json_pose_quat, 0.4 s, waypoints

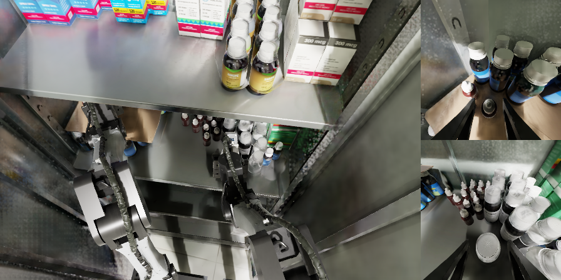R 392 5 88, 87 14 -47, 15 -99 0, 62. L 477 424 172, 72 54 -44, 60 -80 1, 45. Camera -3 9 843, 50 7 -87, 14 -99 0
{"right": {"position": [0.392, 0.005, 0.088], "rotation": [0.040, -0.855, -0.066, -0.512], "gripper": 0.062}, "left": {"position": [0.477, 0.424, 0.172], "rotation": [0.165, -0.805, -0.272, -0.501], "gripper": 0.045}}

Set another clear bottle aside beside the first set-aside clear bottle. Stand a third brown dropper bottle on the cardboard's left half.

{"right": {"position": [0.377, -0.004, 0.121], "rotation": [0.026, -0.865, -0.036, -0.500], "gripper": 0.057}, "left": {"position": [0.453, 0.390, 0.197], "rotation": [0.166, -0.817, -0.230, -0.501]}}
